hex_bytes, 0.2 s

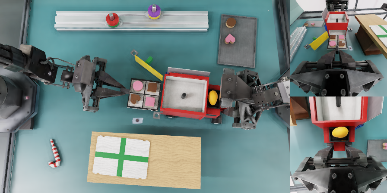R 200 748 149, -40 91 6, 14 0 99, 40. L -98 737 191, 91 41 -12, -13 0 -99, 9. Camera 796, -4 97 23, 100 4 0

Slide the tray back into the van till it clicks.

800800800800800800AC38297FB838800800800FFF
